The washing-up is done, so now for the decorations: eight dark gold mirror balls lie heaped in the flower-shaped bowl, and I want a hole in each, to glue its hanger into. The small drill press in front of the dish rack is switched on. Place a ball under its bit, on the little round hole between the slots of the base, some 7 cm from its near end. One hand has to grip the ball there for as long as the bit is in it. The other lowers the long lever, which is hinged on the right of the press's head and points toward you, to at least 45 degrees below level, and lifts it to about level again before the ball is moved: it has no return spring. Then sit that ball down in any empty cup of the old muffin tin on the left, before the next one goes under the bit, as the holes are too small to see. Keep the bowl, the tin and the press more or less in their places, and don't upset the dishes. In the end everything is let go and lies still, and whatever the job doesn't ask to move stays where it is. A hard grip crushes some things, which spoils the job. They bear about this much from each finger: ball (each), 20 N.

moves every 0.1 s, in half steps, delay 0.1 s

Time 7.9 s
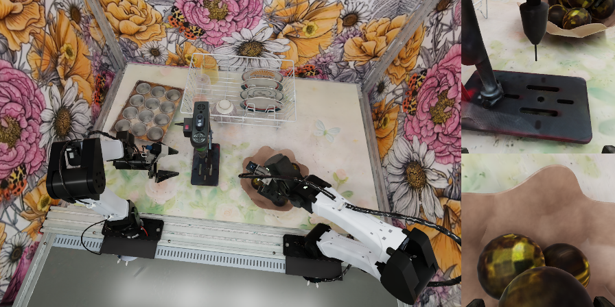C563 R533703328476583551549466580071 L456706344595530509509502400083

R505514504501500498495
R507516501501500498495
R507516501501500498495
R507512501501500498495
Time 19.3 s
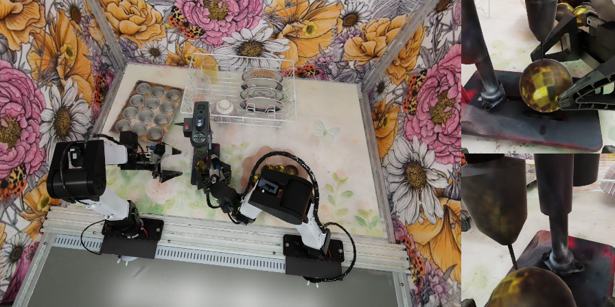C563 R480713344456520587590513543083 L459708345595529511511502401083

R522438456478496544495 L533496507506504484500
R525430445471490546500 L539498504504506483500
R522436440467484545500 L539498507504506483500
R528448440462478541500 L541498511504504485500
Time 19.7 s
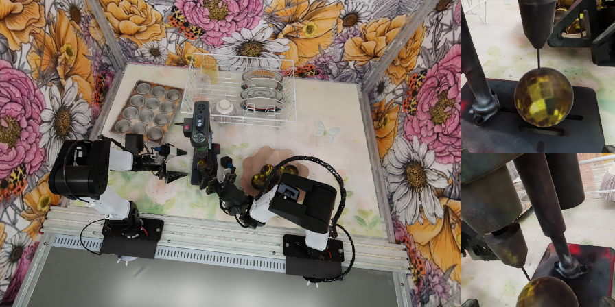C563 R484701338451516586584536541079 L464710345596525509509502400083

R533460439459472536500 L541494514506504487500
R545468447457470532500 L545494515506504487500
R552472455457468532500 L550494516508502491500
R551476467458470527500 L549496513506500492500
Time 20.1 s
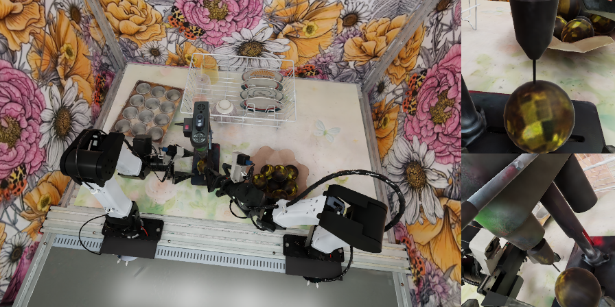C563 R490689331439515578568561542079 L471712344598520505505498400083

R543482468458468525500 L545496515510498495500
R519476469458466522500 L535498517510494495500
R502470467456466521500 L531500516510492495500
R469466471453464518500 L522502514508492496495
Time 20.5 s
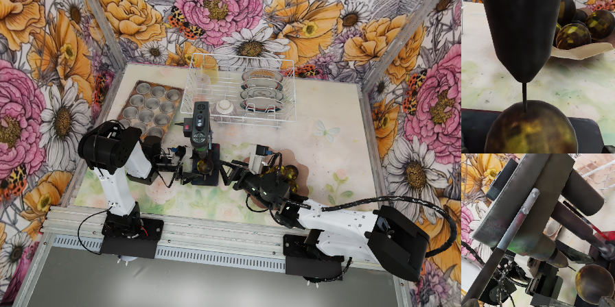C563 R498680330429515569552577537079 L478714344598518501502496400083

R447452479456466518500 L518502510508494496495
R449458483464470514500 L511500509508494496495
R452482488469474508500 L507498511507494498495
R456502494472480502500 L504496511508494499495
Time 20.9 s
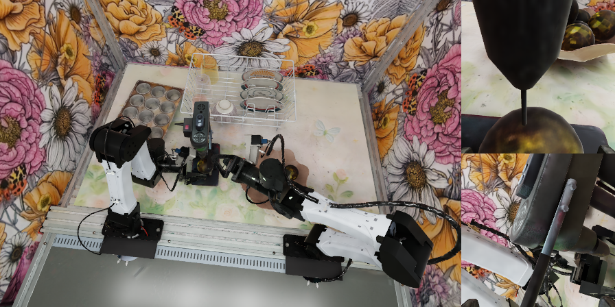C563 R491671329419518556539588528079 L481715344599517502503495400077

R456502499476482503500 L502494510508496499495
R462490499480484504500 L501494508508496499495
R476484498488488505500 L502494507510496498500
R483488499492490504495 L502494507508496499495
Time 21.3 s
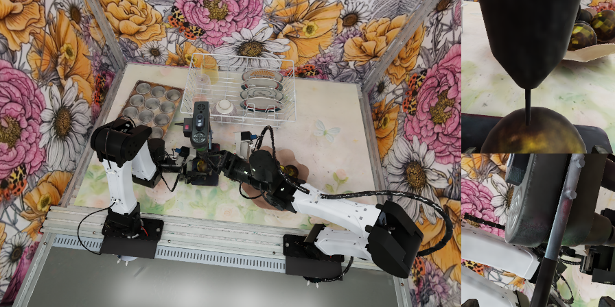C563 R485673330416524549537591520079 L481715344599517503504495400070

R484498500493492502495 L502496504506498500495
R486504501493492502495 L500500500503498500495
R485504503493492502495 L498502499500500500495
R486498504495494503495 L498502499500500500495
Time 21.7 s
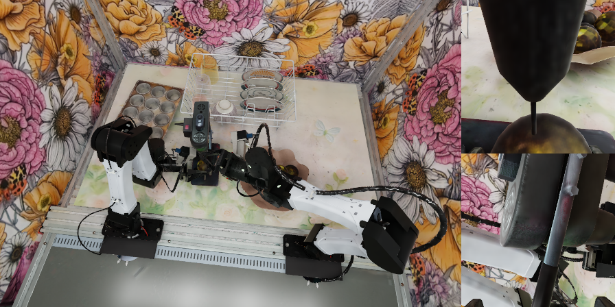C563 R483674330415527546538591517072 L481714345599516505505499400063

R483492504496494505495 L498504499497500500495
R487486502499494504495 L498504499497500500495
R492482501500494506495 L500502500497500500495
R496478499503494505495
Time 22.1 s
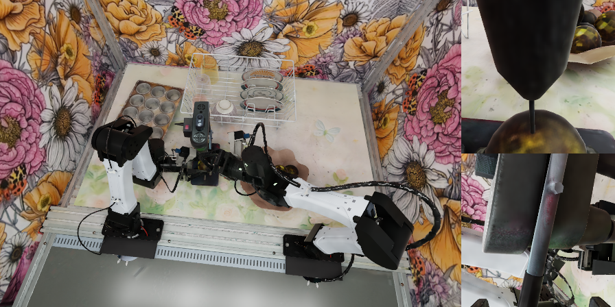C563 R482677331415529544538591514066 L481714345599516505505499400057

R496480499503496505495
R496480499503496505495
R496480499503496505495
R496480499503496505495
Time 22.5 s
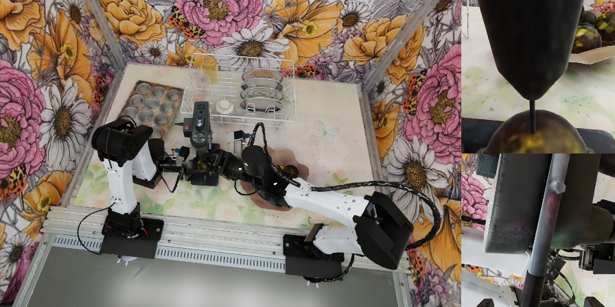C563 R482676331415529543538591514059 L481714345599516505505498400057

R497482500503498505495
R498488499502498504495
R500492500502500501495
R500494500502500501495
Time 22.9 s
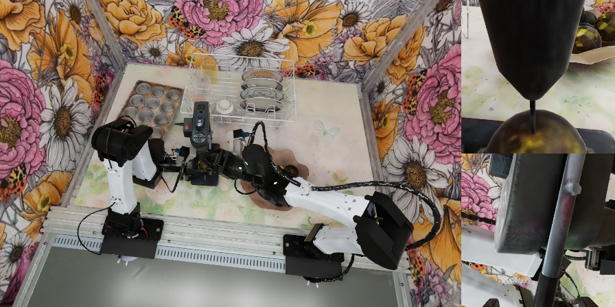C563 R481675331414527542536592515052 L481714345599516505505498400057

R500494500502500501495
R502496501502500501495
hold
hold
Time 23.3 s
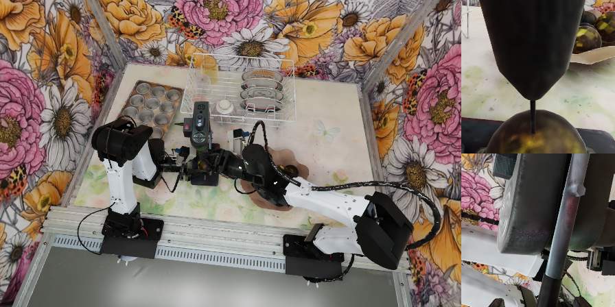C563 R481674331413526542536592516046 L481714345599516505505498400057

hold
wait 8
R498506499507498501495
R497512497513494503495
R495534496521488500495
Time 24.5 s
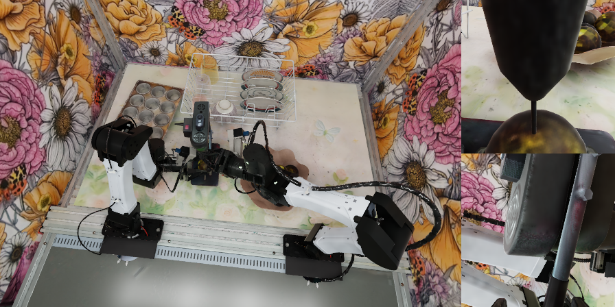C563 R481673331413524543534592518042 L481714345599516505505498400057

R497564495525482495495
R498590496528480489495
R500596497529480488495
R501594498530480486495
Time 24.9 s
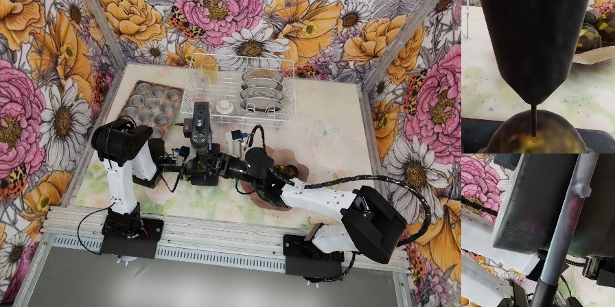C563 R480680331409518538532588535035 L481714345599516505505498400057

R504596501530478483495
R507594504532478480495
R509594505532478478495
R511592509532478475495
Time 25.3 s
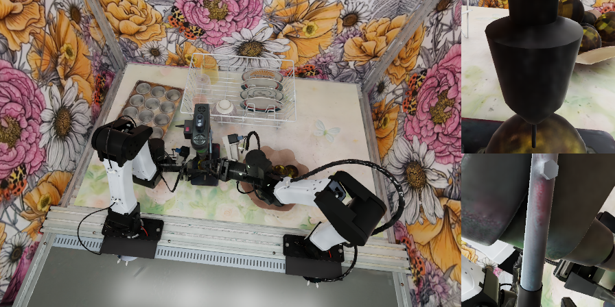C563 R480689333407517532532580550029 L481714345599516505505498400057

R514594512532480472495
R513590516529482469495
R512584520527482471500
R509572521519488474500
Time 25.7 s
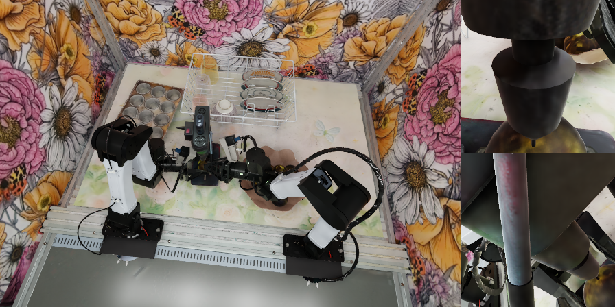C563 R481697336405519526532566568023 L481714345599516505505498400057

R509568521508494478500
R509548508497500482500
R510532501488504487500
R508506491481508489500
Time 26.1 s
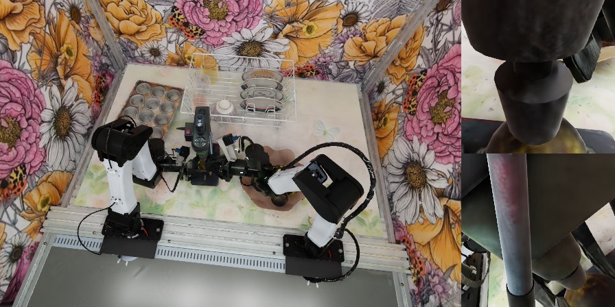C563 R481699339405521523531557576022 L481714345599516505505498400057

R509482484478508492500
R506484484481508494500
R503502490484506494500
R499528492482504493500
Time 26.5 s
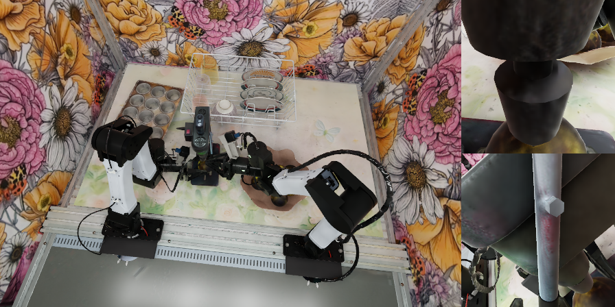C563 R483693339406521526534558574022 L481714345599516505505498400057

R499534489484502491500
R498530490485500493500
R498530490485500493500
R499526492490500494500
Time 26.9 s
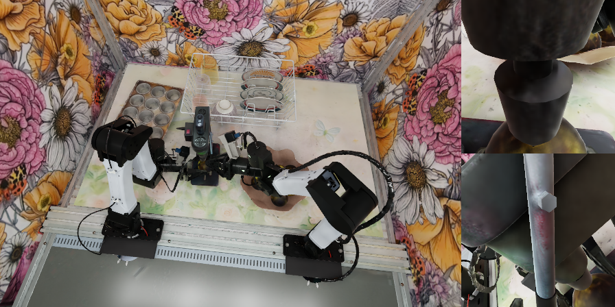C563 R483694338406523526535560572022 L481714345599516505505498400057

R500520494491502495500
R500516497495502496500
R500512500
R502508501
